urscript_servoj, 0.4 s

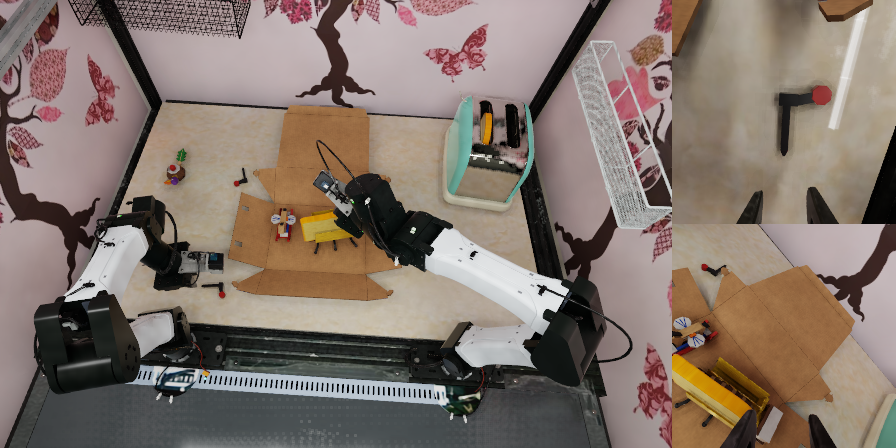R joints 52 72 58 -21 22 -24, 278 -43 235, 76 38 -53, 65 -55 52, 32. L joints 14 63 35 -64 13 96, 142 302 54, 2 -22 -98, -99 -12 0, 27. Camera -184 -35 915, 50 1 -87, 6 -100 2
servoj([0.9150, 1.2495, 1.0083, -0.3664, 0.3799, -0.4131]) # right
rq_move(165) # right
servoj([0.2456, 1.0954, 0.6150, -1.1192, 0.2186, 1.6778]) # left
rq_move(180) # left

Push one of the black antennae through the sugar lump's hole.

servoj([0.8995, 1.3007, 0.9934, -0.2586, 0.3660, -0.4369]) # right
rq_move(164) # right
servoj([0.2490, 1.0912, 0.6066, -1.1168, 0.2544, 1.6844]) # left
rq_move(181) # left
